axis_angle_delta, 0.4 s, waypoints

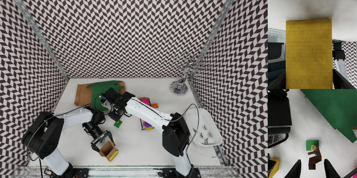R 295 63 136, 19 30 -93, 85 -52 1, 42. L 116 95 86, -64 -62 -45, 69 -72 0, 72. Camera -42 -53 797, 64 0 -77, 0 -100 -1

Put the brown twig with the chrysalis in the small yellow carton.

right position: -0.1 0.2 -0.5; rotation: 0.06 0.67 0.74 0.7; gripper: 4.2
left position: 0.0 0.0 0.0; gripper: 7.1
